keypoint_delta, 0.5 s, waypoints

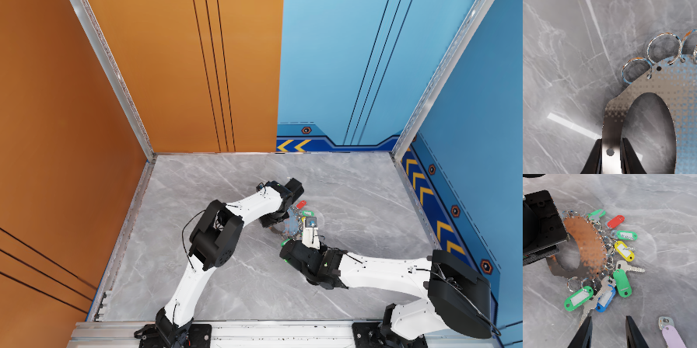R 135 800 381, 0 64 76, 100 3 -3, 32. L 19 865 503, -17 95 25, 91 5 42, 19. Camera 896, -1 76 65, 100 1 0

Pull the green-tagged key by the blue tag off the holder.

R468507506514507496505503494 L475474499471495497510499506
